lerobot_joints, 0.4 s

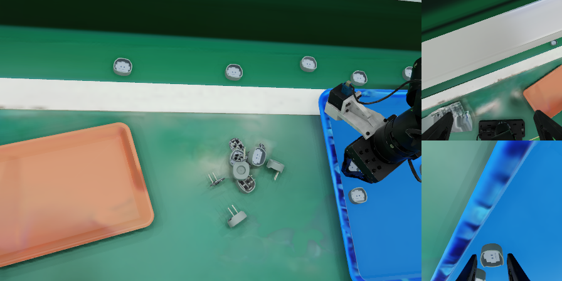R joints -7 112 76 -55 0 -58, 348 -350 23, -1 0 -100, 78 -63 -1, 36. L joints 22 62 90 -92 11 20, 189 353 302, 47 -1 -88, 0 -100 1, 95. Camera 0 1 705, 40 -15 -90, 25 -93 26
{"right_j1.pos": -6.7, "right_j2.pos": 112.0, "right_j3.pos": 76.0, "right_j4.pos": -54.8, "right_j5.pos": 0.4, "right_j6.pos": -58.1, "right_grip.pos": 38, "left_j1.pos": 22.1, "left_j2.pos": 62.3, "left_j3.pos": 90.1, "left_j4.pos": -91.9, "left_j5.pos": 10.8, "left_j6.pos": 19.6, "left_grip.pos": 100}

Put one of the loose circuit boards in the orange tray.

{"right_j1.pos": -6.7, "right_j2.pos": 111.8, "right_j3.pos": 77.3, "right_j4.pos": -56.3, "right_j5.pos": 0.4, "right_j6.pos": -58.0, "right_grip.pos": 38, "left_j1.pos": 22.1, "left_j2.pos": 62.3, "left_j3.pos": 90.1, "left_j4.pos": -91.9, "left_j5.pos": 10.8, "left_j6.pos": 19.6, "left_grip.pos": 100}
